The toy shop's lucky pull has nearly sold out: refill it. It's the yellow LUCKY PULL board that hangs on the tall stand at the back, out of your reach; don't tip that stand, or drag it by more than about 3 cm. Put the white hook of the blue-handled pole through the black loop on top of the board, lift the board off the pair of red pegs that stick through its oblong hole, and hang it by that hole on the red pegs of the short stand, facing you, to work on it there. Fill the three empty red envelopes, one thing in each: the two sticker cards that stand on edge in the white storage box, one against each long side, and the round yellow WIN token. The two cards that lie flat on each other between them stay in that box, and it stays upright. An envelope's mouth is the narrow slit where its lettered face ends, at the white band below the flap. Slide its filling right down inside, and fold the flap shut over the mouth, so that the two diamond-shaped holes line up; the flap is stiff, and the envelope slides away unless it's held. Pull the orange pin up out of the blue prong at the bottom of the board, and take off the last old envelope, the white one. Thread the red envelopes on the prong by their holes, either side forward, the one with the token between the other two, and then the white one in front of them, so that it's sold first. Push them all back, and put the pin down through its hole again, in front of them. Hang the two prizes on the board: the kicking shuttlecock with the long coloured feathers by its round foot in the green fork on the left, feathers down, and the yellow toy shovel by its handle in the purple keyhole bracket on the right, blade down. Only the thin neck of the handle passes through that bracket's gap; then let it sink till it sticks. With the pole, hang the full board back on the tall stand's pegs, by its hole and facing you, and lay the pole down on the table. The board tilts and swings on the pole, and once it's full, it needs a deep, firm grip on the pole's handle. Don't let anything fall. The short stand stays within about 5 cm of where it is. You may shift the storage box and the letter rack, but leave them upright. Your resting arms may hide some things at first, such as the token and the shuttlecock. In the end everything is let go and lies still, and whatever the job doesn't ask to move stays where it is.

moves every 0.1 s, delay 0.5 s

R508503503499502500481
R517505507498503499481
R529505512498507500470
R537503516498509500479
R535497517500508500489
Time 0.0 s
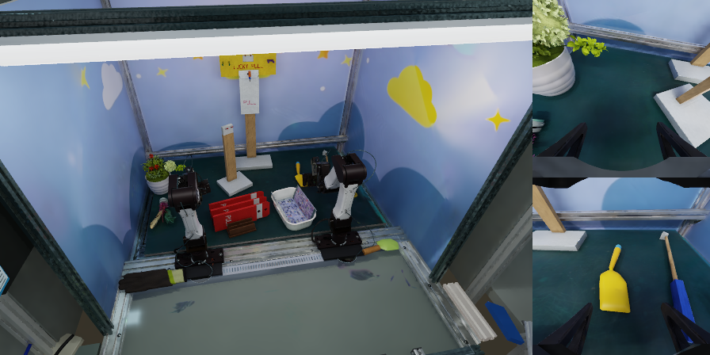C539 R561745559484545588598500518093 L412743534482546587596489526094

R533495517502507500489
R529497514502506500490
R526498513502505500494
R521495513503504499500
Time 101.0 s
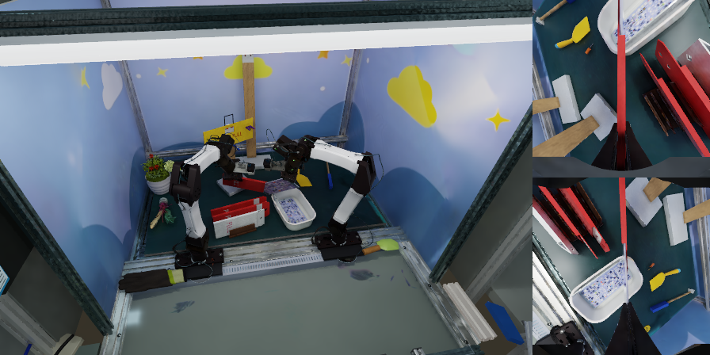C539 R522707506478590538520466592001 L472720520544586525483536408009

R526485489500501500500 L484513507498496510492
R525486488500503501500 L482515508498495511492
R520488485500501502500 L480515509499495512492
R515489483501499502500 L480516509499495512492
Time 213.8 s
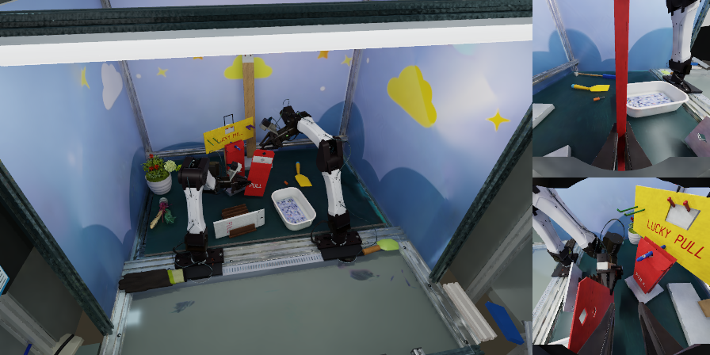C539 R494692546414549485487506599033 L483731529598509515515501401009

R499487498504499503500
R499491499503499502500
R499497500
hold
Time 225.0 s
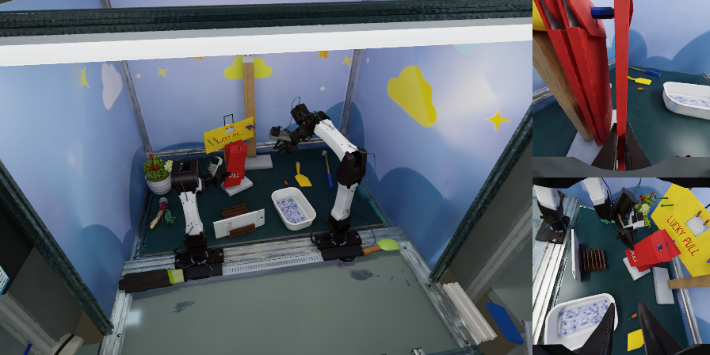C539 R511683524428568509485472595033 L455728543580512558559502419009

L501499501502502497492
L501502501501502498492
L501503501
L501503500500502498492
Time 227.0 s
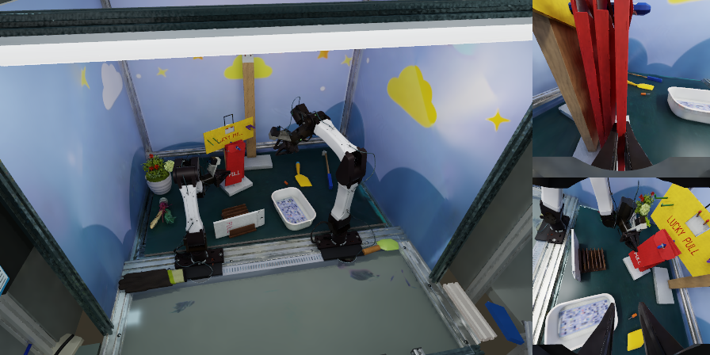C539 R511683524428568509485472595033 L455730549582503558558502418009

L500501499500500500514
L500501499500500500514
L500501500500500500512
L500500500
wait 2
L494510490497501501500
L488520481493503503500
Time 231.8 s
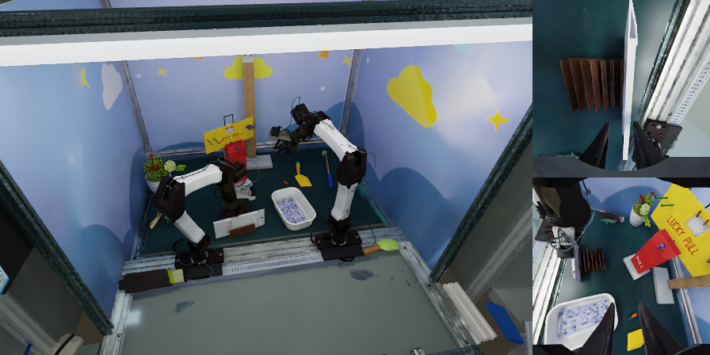C539 R511683524428568509485472595033 L466735478513599504536499407032

L498493499
L497494499
L496497497
L496499496
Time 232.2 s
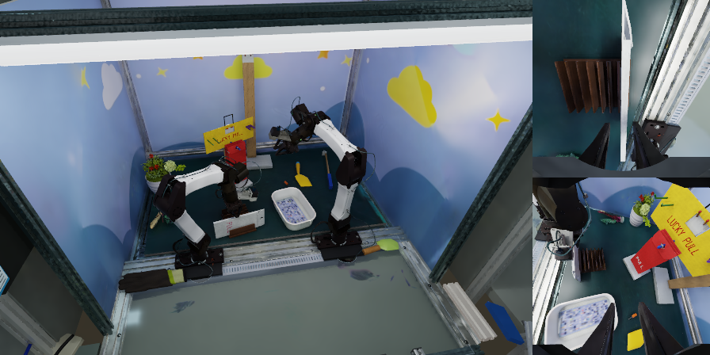C539 R511683524428568509485472595033 L467736477512599503535499406032

L497499497
L499499499
hold
hold
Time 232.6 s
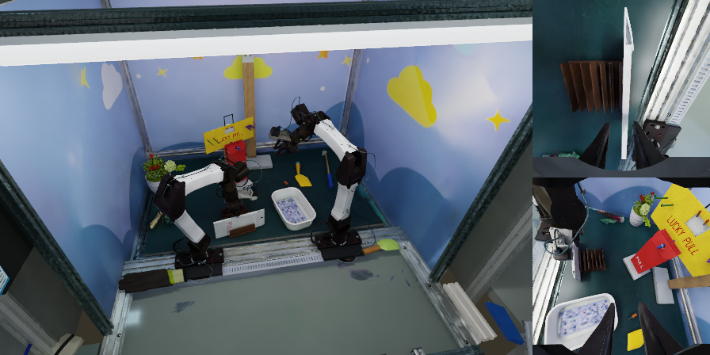C539 R511683524428568509485472595033 L467734478511599505535500406032

hold
hold
hold
hold
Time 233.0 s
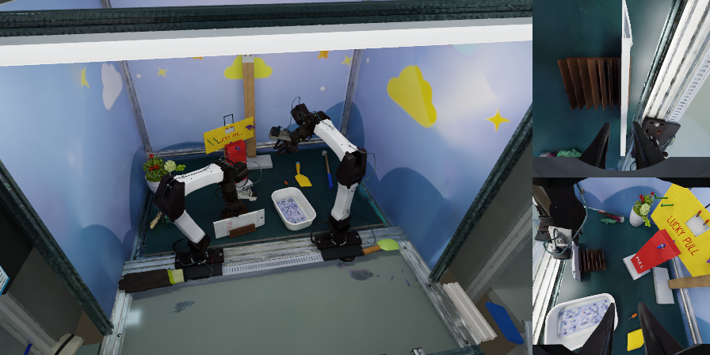C539 R511683524428568509485472595033 L466734477510599504535500406032

hold
L503505500501500498500
L505511499501500496500
L505516499500500497500
L504520497
L504519497
L504517497
L502516497498500500500
L501516497
L500517497497500501500
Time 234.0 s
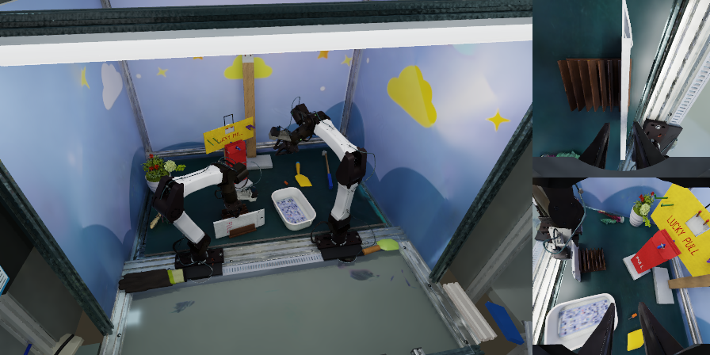C539 R511683524428568509485472595033 L467736477511599506535501406032

L499516497497500502500
L500513497497500502500
L500511497
L499510497
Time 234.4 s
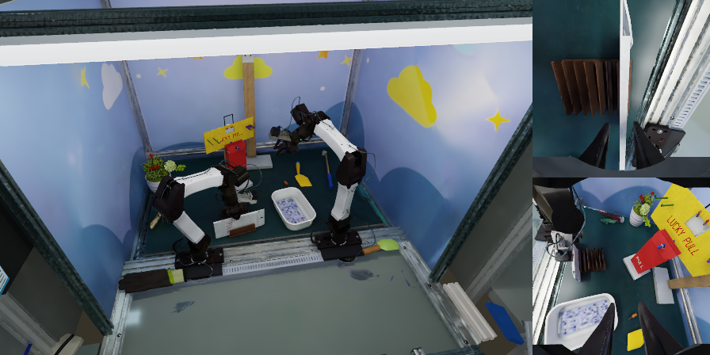C539 R511683524428568509485472595033 L467739477512599506535501406032

L498509497
L498509497
L499508497
L500505498
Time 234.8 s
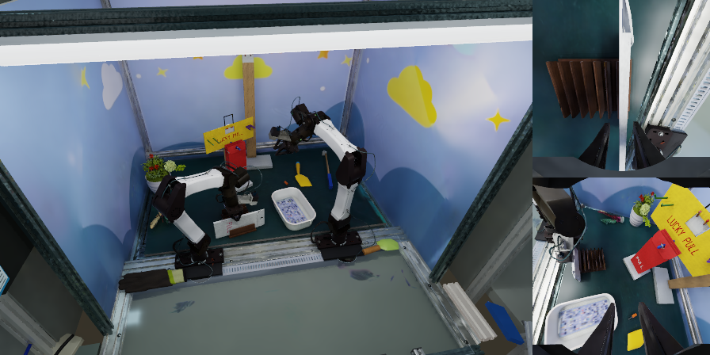C539 R511683524428568509485472595033 L467741477511599505535501406032

L500502499
hold
L500500499500500499468
L500500499500500499468
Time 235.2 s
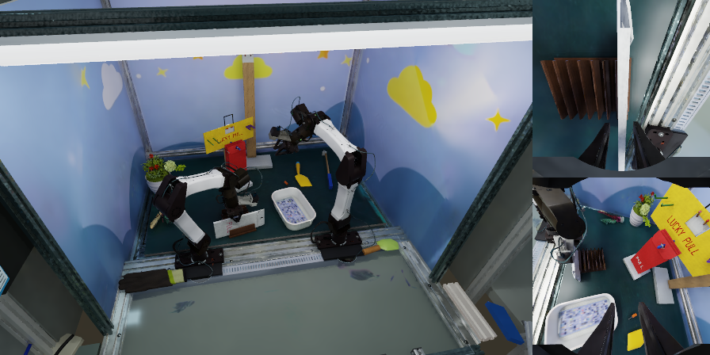C539 R511683524428568509485472595033 L467742476510599504535500406032

L500500499500500499488
L500499499500500499492
L500499499500500499492
L500500499500500500492
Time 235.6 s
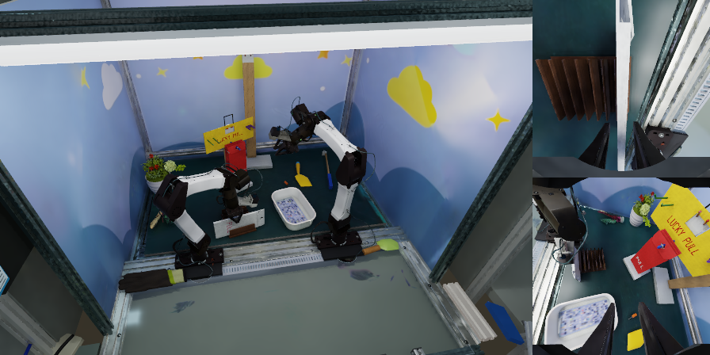C539 R511683524428568509485472595033 L467743476510599503535500406022

hold
hold
hold
hold
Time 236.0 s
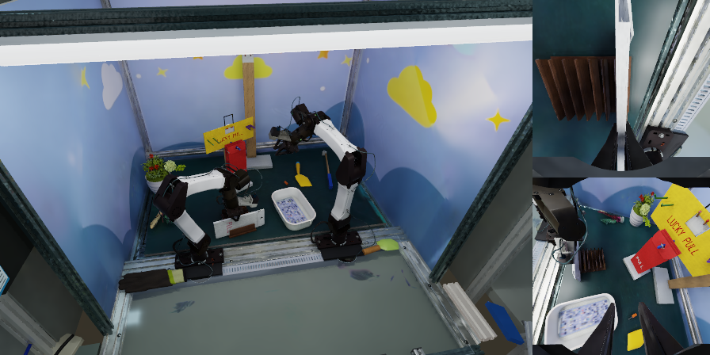C539 R511683524428568509485472595033 L467743476510599504535500406009

L497489495498501501492
L493477490495501502492
L497464493497503499492
L503455497499505496492
L504452508503503491492
L501451518506500488492
L497451529509496485492
L496451534512496483492
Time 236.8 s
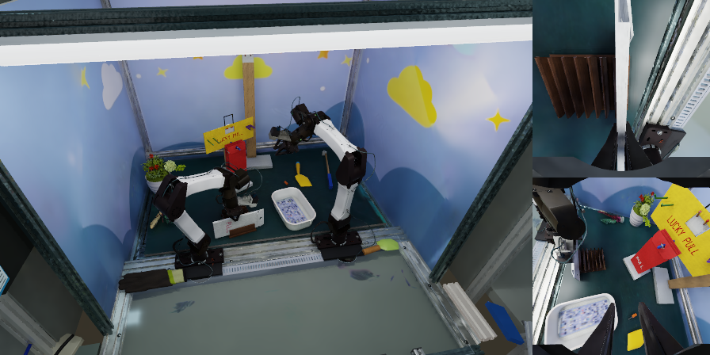C539 R511683524428568509485472595033 L466741475509600502535499406009

L497455536513497480492
L499457536514499479492
L502461538516500477492
L506462541518501476492
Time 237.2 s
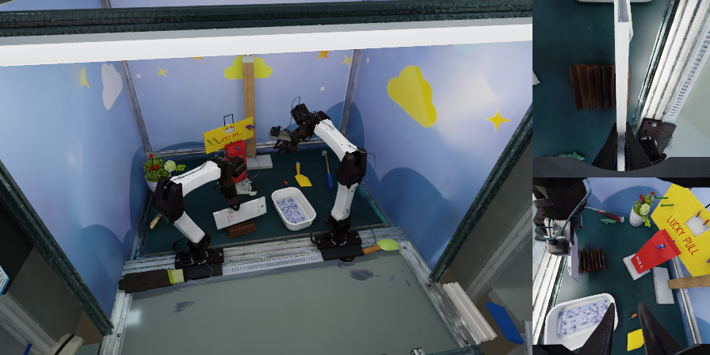C539 R511683524428568509485472595033 L468727479519598507536499407009

L507468543519501475492
L507472544520501475492
L506479545521500475492
L506484545521500475492
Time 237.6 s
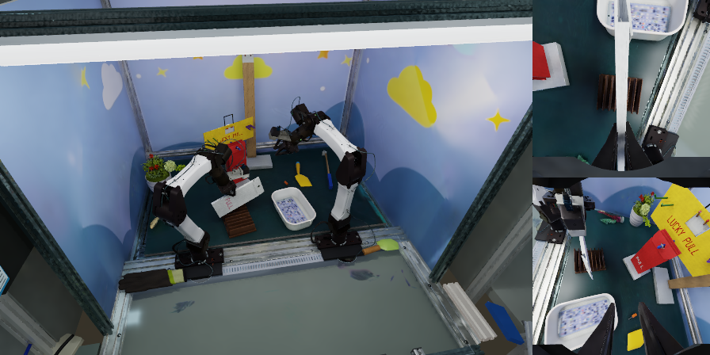C539 R511683524428568509485472595033 L465716489535592518545501411009

L506486548523500475492
L505487550525499474492
L503494549524498475492
L502500548523498475492
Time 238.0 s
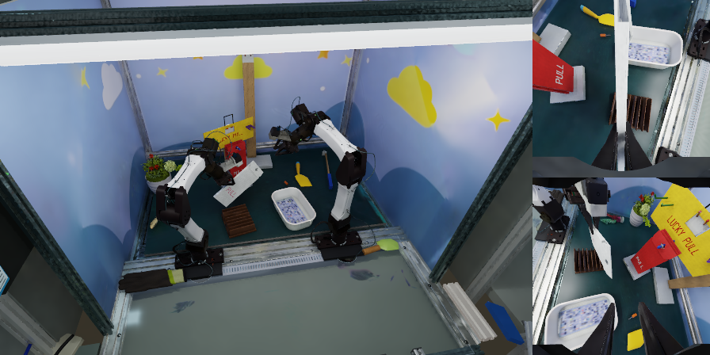C539 R511683524428568509485472595033 L464711501553578532550501414009

L502492538519499482492
L501492538521499482492
L500490539524499482492
L499494534521499484492
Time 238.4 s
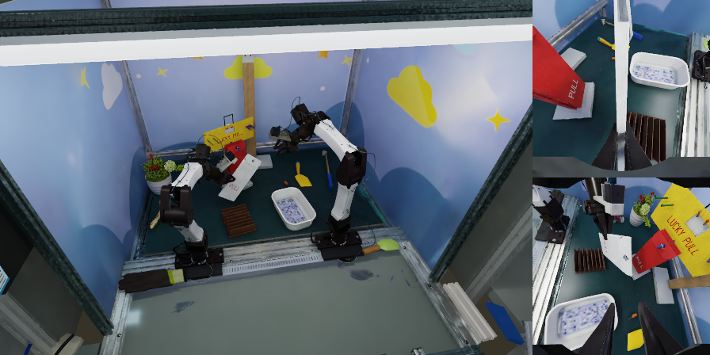C539 R511683524428568509485472595033 L464714512567559544555500416009

L496496529516499488492
L495488525516500491492
L494490522514501493492
L495496516511501495492
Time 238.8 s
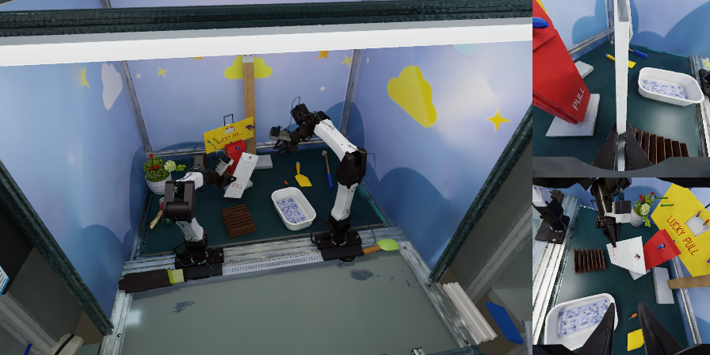C539 R511683524428568509485472595033 L465721521575541552557498418009

L494494515509500497492
L493490514508499499492
L492488515508499500492
L491488516507498500492
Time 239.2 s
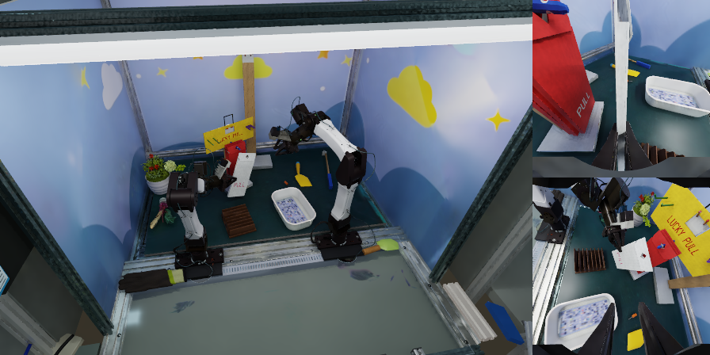C539 R511683524428568509485472595033 L464726528579527555558496419009

L491488517507498500492
L491487518507498500492
L492486517507499501492
L493487515507499501492
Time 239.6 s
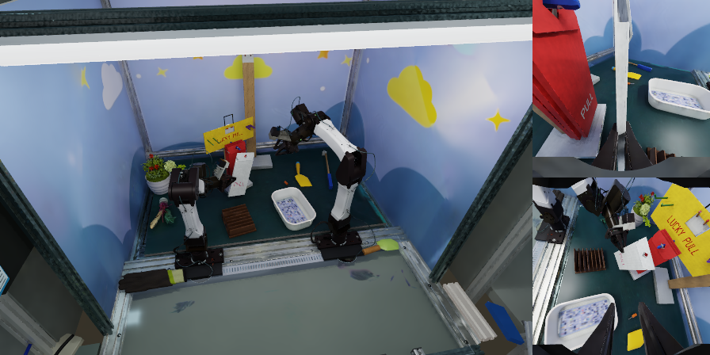C539 R511683524428568509485472595033 L463727531580523556558496419009

L495487513506499501492
L496490510505499501492
L496491510505499501492
L496491510505499501492
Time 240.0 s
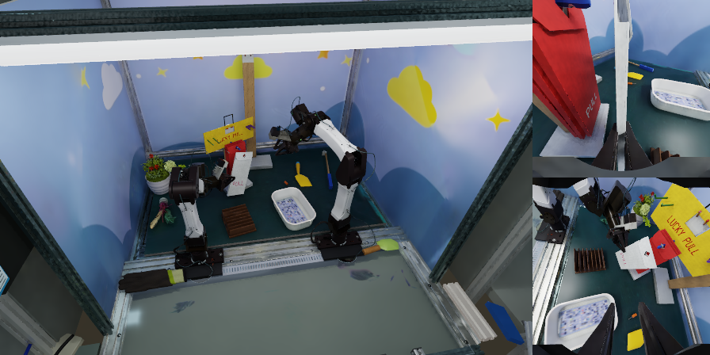C539 R511683524428568509485472595033 L462728532579523557559496419009

L496491510505499501492
L496492508505499501492
L497494506504500501492
L498496503503500501492
L499498502
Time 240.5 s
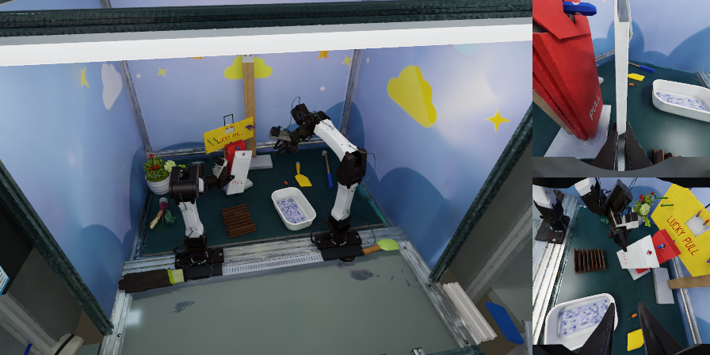C539 R511683524428568509485472595033 L461727534579522557559497419009

hold
hold
hold
hold
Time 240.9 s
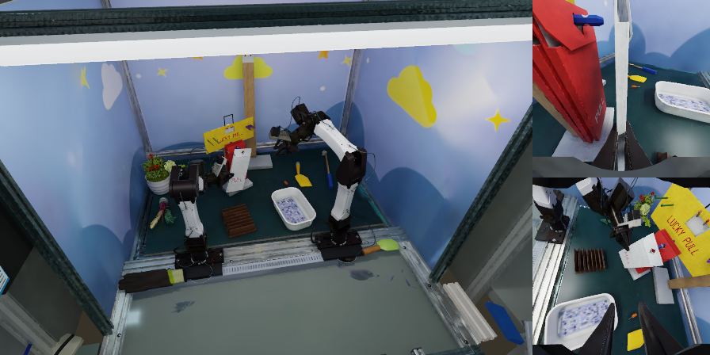C539 R511683524428568509485472595033 L460725536578521558560500420009

hold
hold
L499499502501501499492
L496498505503501499492
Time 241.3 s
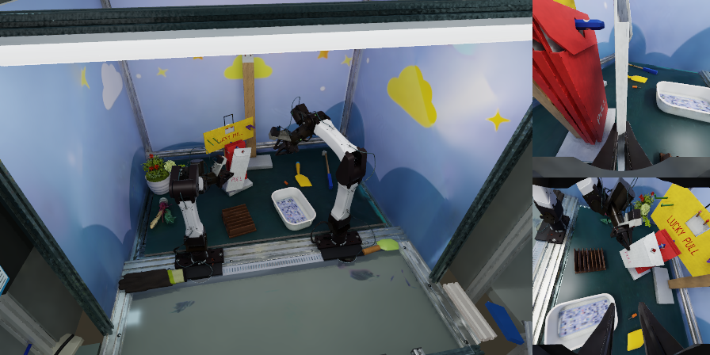C539 R511683524428568509485472595033 L460725536578520559560501420009

L495498507503501499492
L495497508503501499492
L496497508
L496497508
L496497507501501498492
L496496507
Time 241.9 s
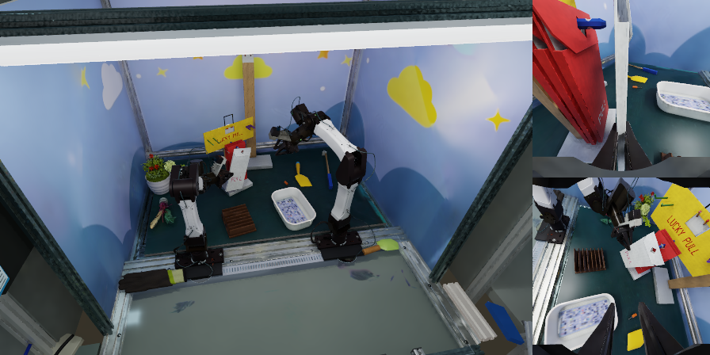C539 R511683524428568509485472595033 L459725537579519558559502420009

L496493509503500497492
L497488511506500496492
L500492510506500494492
L502495510506500493492
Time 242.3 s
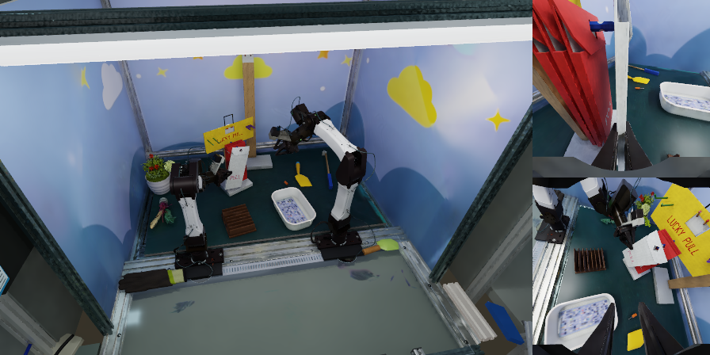C539 R511683524428568509485472595033 L458725540579518558559503419009

L501497508505500494492
L501499505503500495492
L502501502501500496492
L502503501500499497492
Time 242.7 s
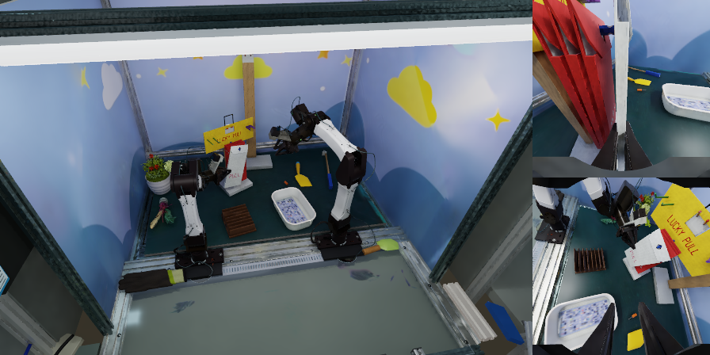C539 R511683524428568509485472595033 L457724542580515558559504419009

L501506501499499497492
L501507501498499498492
L502506500497499498492
L502505499497499498492
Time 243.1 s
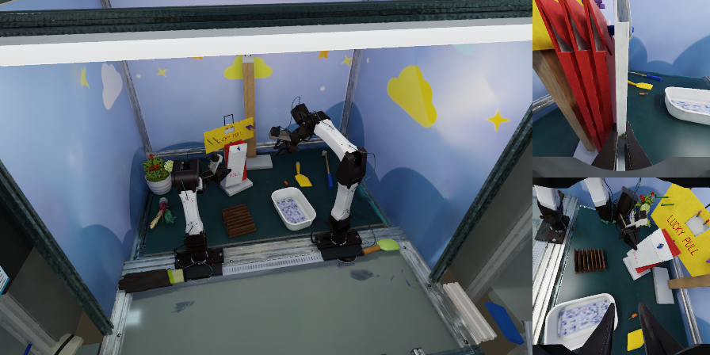C539 R511683524428568509485472595033 L457725545581508559558504419009

L502504499497499498492
L502505498497499499492
L502505498497499499492
L502505498497499499492
